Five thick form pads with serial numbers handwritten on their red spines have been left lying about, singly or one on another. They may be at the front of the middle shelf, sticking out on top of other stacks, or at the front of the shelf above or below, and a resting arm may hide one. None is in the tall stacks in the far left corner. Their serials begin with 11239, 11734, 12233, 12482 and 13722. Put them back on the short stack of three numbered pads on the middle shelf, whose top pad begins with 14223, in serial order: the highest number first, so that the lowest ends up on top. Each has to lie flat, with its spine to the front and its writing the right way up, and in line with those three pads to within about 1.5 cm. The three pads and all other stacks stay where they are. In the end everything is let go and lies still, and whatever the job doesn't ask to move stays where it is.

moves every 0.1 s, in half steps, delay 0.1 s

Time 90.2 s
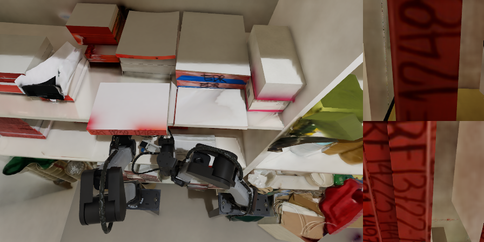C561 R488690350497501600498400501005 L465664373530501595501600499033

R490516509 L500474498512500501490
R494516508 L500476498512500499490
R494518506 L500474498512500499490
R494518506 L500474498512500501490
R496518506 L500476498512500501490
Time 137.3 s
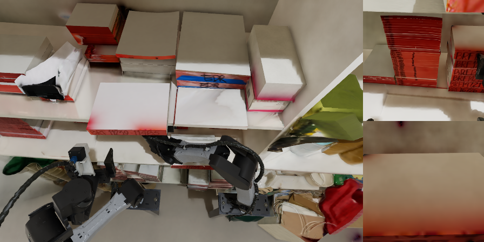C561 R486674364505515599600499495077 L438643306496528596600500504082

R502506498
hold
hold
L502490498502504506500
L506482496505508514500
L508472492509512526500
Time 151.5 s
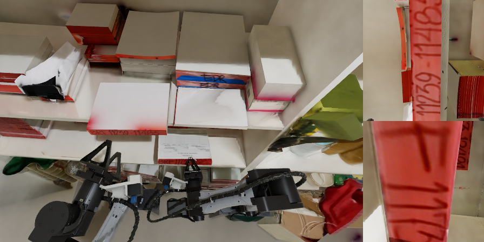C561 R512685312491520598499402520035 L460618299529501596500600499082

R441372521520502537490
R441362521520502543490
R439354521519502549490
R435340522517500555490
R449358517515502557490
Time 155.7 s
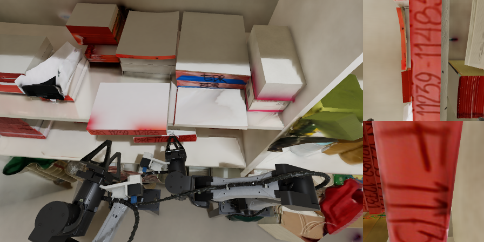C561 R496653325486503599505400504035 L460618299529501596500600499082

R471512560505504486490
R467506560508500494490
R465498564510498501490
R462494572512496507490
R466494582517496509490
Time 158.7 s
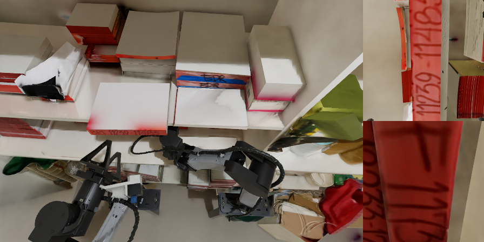C561 R493664359497502600496400502035 L460618299529501596500600499082

hold
hold
hold
hold
R504516498500502498490
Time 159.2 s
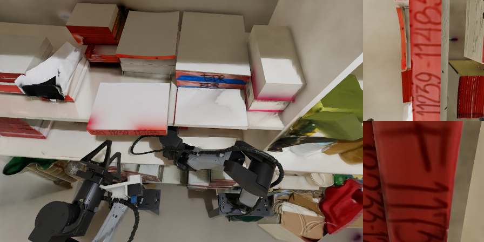C561 R493664359496502600496400502035 L460618299529501596500600499082

R504532498498502494490
R504546498493502488490
R508558498491502480490
R512570495487502473490
R514582495484502467490
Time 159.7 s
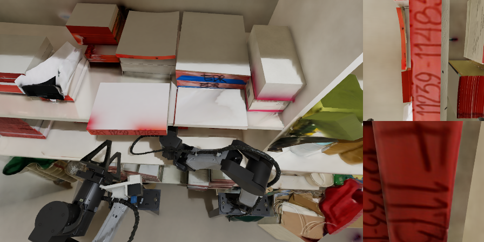C561 R492665360496501600499400501035 L460618299529501596500600499082

R514580493482500465490
R514580493482500465490
R514578493482500465490
R514578493482500465490
R514578493482500465490
R514578491482500465490
R512566493486502469519
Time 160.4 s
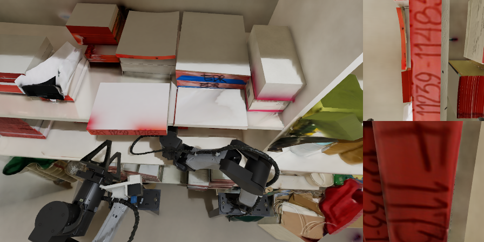C561 R492665360496501600500400501035 L460618299529501596500600499082

R512556495489502473519
R510532497493502484540
R506506500498504498525
R506510500496504496514
R504520500494504492500
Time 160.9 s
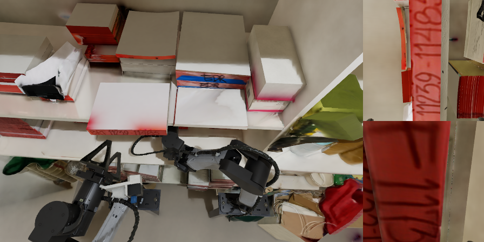C561 R493664359496498600503400498077 L460618299529501596500600499082

R504526502491504488500
R504530502491502486500
R504532502489502485500
R502534500489502483500
R502534500489502483500
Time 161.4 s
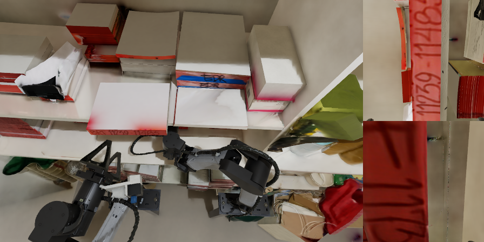C561 R493663359496497600504400497077 L460618299529501596500600499082

R502532500489502485500
R502528502491502486500
R502522500493502488500
R502516500496502492500
R500510500
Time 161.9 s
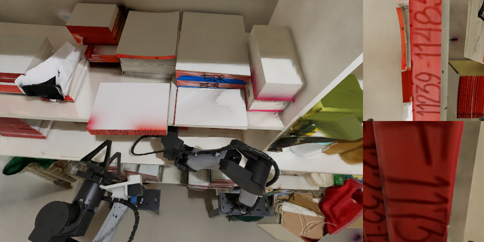C561 R493666359497501600498400501077 L460618299529501596500600499082

R500506500
hold
hold
hold
R491500486501502510500
R483500475501504518500
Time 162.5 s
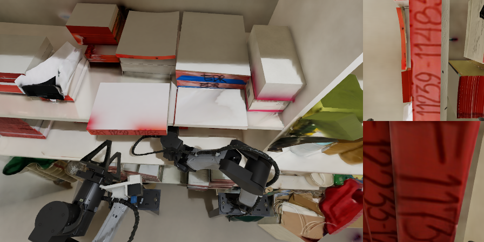C561 R494667359498502600498400502077 L460618299529501596500600499082

R483500475501504518500
R479500477501506522500
R481498485501510524500
R481498485501510524500
R483500487501506520500
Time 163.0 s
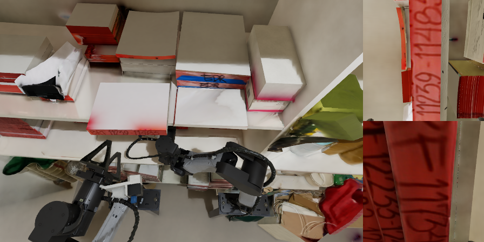C561 R490667355501501600508400501077 L460618299529501596500600499082

R487502489499506518500
R486502493499508520500
R482500493499508520500
R484504495501504562500
R490506495503502602500
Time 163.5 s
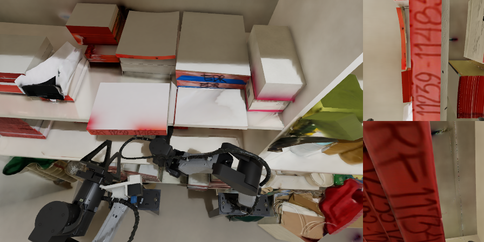C561 R488666353505501600525403500077 L460618299529501596500600499082

R494506496507502636500
R494504498508500654500
R492504498509500664500
R492502498509500670500
R494498498507498634500
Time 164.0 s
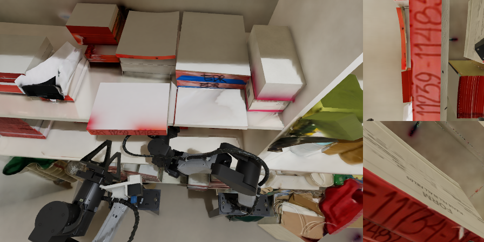C561 R488667353506502600590457495077 L460618299529501596500600499082

R496496500507498596500
R496496500505498556500
R496496500504498532500
R496500500501498516500
R496500500500498508500
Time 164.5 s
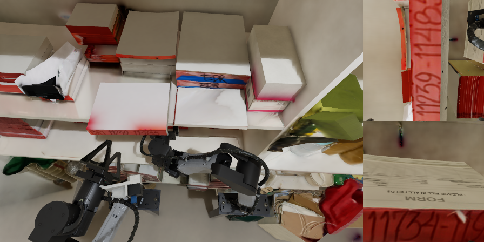C561 R488666353506501600600496494077 L460618299529501596500600499082

R496502500
R496502500
R496500500
hold
R499502520
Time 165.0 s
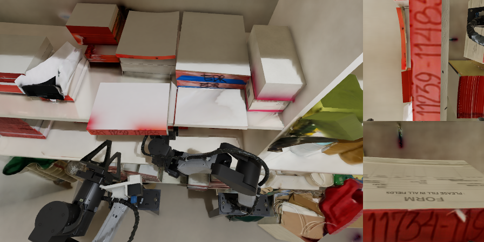C561 R488666353506501600600498494077 L460618299529501596500600499082

R502504538500500498500
R516504543500508498500
R532504540500516498500
R528502535500512496500
R528502541498510496500
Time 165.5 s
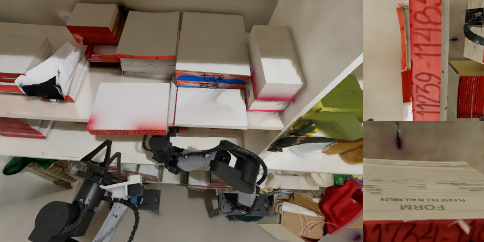C561 R489667357506501600600498494077 L460618299529501596500600499082

R531502548498510496500
R533504550498510496500
R530506544498508496500
R526506541498508496500
R517506527500506496500
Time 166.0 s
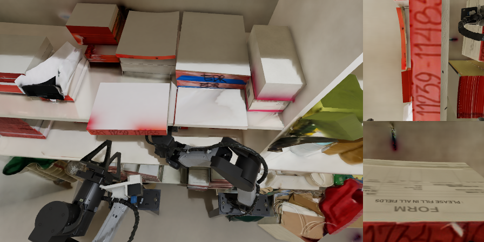C561 R491666363507501600600498493077 L460618299529501596500600499082

R509506516500502496500
R502504508
R498504504500498498500
R496504502
R492502498500496498500
R490502499
R492504498
R494502500
R494502502
R494502502
R494502502
R494502502
R496502502
R496502500
R496502500
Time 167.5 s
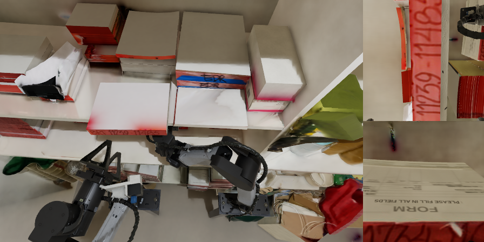C561 R491666363507501600600498493077 L460618299529501596500600499082

R496502500
hold
hold
hold
R503500474 L503502526
R507500446500500504500 L505502550500498500500
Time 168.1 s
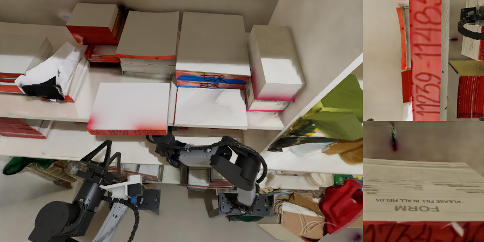C561 R490666363506501600600498494077 L460618299529501596500600499082

R534510432 L510502566
R566512430498508506500 L510496568
R587496447501514512500 L505488558504494498500
R596486459501518518500 L502484544506494498500
R598492461501516516500 L500484536508494496500
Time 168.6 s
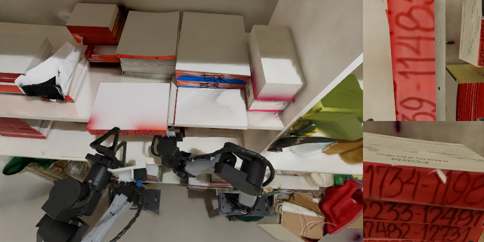C561 R496673353502505600600494498077 L463620310530504595498600496082

R604506458501516514500 L500486534506494496500
R578502468501514512500 L499490526506494498500
R578502470501516512500 L497490522504494498489
R582502468503516512500 L497492518504494498489
R596512463500516508500 L499494516502496498494
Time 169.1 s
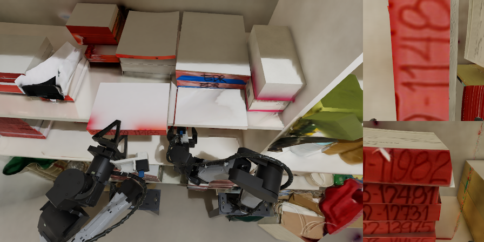C561 R509677347504507600600496496077 L463618314530502596499600498072

R602514460500516508500 L499496516502496498486
R600512463501516510500 L499498516502496500486
R581504472503516510500 L501498512502498500493
R575508474502516508505 L499498510
R575512474502516506505 L498498508
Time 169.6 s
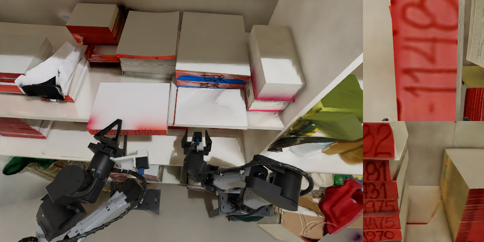C561 R522681341506509599600497494079 L463618315529501596499600499059

R567508478502516506500 L502498506
R565502480504516508500 L502500506
R559500483504514508500 L504500506
R557502483502514506500 L504500504
R553498483504514508500
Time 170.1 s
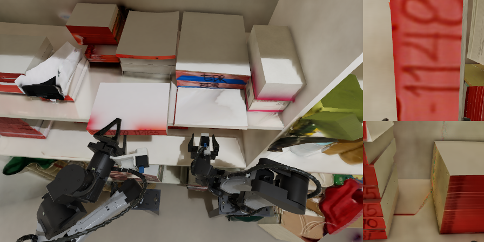C561 R530685338507510599600496493082 L463618316528501596500600499059

R547496485504514508500
R551504485502514504500
R543498488504514504500
R543498488504514504500
R543502488504514502500
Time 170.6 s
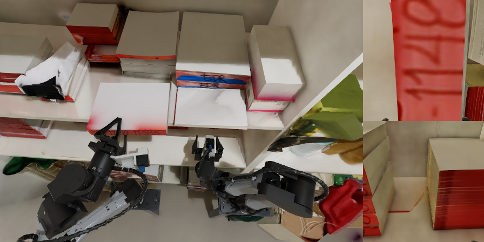C561 R533686337507511599600498493082 L463618316528501596500600500059

R543500488504514502500
R542498490504514502500
R540496490504512504500
R538494490504512504500
R534494492504512504500
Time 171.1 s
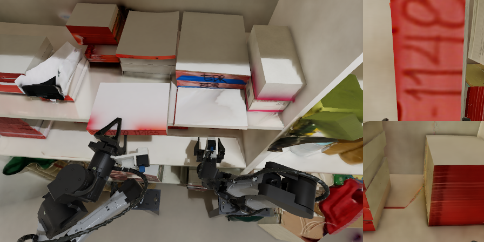C561 R535687336508511599600496493082 L463618316528501596499600500059

R530494492504512504500
R530496494504512502500
R528496495504512502500
R530496494504512502500
R526494495502510502500
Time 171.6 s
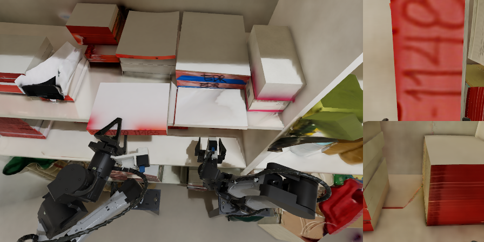C561 R536687335509511599600496492082 L463618316528501596499600500059

R518492497502508504500
R510496497502506502500
R506504500
R502506500
R498504500
